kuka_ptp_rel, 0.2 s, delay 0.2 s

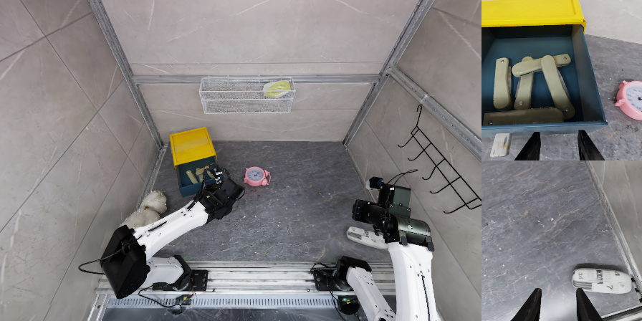R joints -14 40 54 -64 1 1, 190 -354 228, 62 -17 -77, -26 -97 0, 33. L joints -44 74 51 -31 -48 -44, 312 178 191, 80 26 -54, 30 -95 -2, 34. Camera -135 70 875, 65 1 -76, 0 -100 -1

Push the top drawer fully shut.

R: GRIP(33.0)
L: PTP_REL {A1 5.30, A2 3.84, A3 2.36, A4 3.84, A5 3.41, A6 4.08}
L: GRIP(32.9)
